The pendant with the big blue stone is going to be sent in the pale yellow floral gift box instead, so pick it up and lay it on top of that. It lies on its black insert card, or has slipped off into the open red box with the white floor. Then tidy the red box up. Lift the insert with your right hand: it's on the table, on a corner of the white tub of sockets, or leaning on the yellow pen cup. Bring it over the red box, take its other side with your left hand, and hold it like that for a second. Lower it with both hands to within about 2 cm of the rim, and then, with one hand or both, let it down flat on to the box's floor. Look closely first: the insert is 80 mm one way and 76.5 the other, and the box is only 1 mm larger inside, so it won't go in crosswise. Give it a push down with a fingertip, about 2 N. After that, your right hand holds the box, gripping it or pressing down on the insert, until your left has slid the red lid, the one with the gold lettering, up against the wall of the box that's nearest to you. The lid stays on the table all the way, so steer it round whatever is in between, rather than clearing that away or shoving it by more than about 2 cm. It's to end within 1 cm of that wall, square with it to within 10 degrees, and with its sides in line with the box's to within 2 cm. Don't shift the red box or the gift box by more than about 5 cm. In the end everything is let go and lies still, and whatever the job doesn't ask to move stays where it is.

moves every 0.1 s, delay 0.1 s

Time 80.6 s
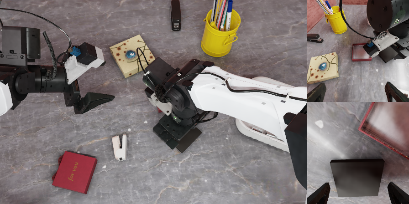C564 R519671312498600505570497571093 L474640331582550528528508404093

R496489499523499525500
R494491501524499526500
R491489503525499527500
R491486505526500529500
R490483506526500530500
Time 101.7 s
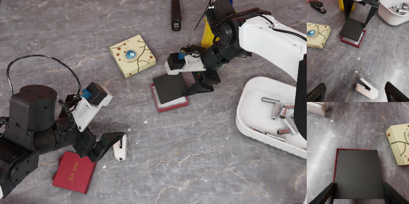C564 R516662344436576489471489595076 L474646307560563549566495425092

R500497503505499499500 L442516448479462515500
R500502502505499499500 L440516447479461515500
R500501502505499499500 L441516452482462515500
R500500502504499499500 L444515458485462514500
R499495504505499500500 L457523479490469512500
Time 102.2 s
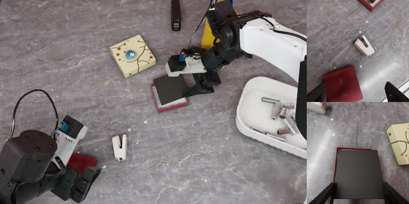C564 R517664343436577490471489595076 L460652285532583546588492453092

R499495504505499500500 L470528498496474508500
R499495504505499500500 L480526509501481505500
R499495503504499499500 L489520512503487503500
R499495503504499499500 L496503514506491499500
R499495503504499499500 L499495514507493498500
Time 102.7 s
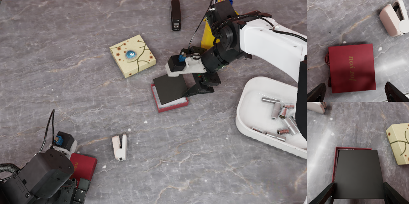C564 R517664344436576490471488595076 L452664280514591540596498472092

R499494503504499500500 L499492512507495498500
R499494503504499500500 L497493510506496499500
R499494503504499500500 L496494509506496500500
R499494503504499500500 L495494508505496501500
R499494503504499500500 L496494507505496501500
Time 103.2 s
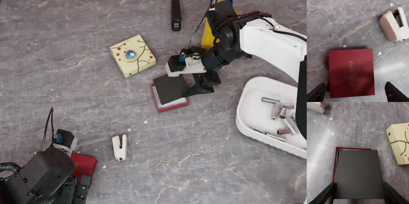C564 R517664344436577490471488595076 L453664281515590542596496474092

R499495503504499499500 L496494507505496501500
R499495502503499499500 L496493507505497500500
R499494502 L496493507505497500500
R499494502 L496493507505497500500
R499494502 L497493507505497500500
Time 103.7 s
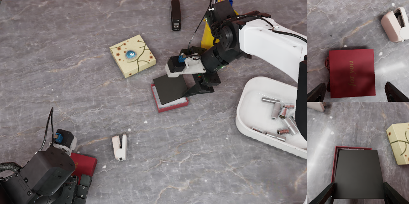C564 R517664344437577491470487594076 L453665281514590542597497475092

R498494503 L497493507505497500500
R498494503 L497493507505497500500
R499493503 L497493507505497500500
R499499501501500500500 L497493507505497500500
R500505499499500500500 L497493506505498500500
R500504499 L498494505504498500500
R501504499 L499496504
R501504499 L500497502
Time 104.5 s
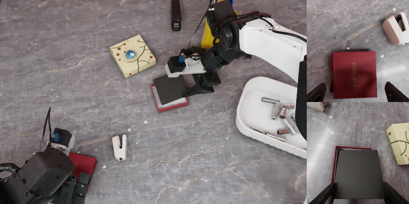C564 R517664344437577491470487594076 L452664282513588545597498476092

R501504498 L500497502
R500504499 L500497502
R500504499 L500497502
R501504499 L501497501
R501504499 L501497501
R501504499 L501497501
R501504499 L500497502
R501504499 L500497501
R500504499 L501497501
R500504499 L501497501
R500504499 L500497501
R500504499 L500497501
R500504499 L501497501
R500504499 L501497501
R500504499 L500497501
R500503499 L500497501
L500497501
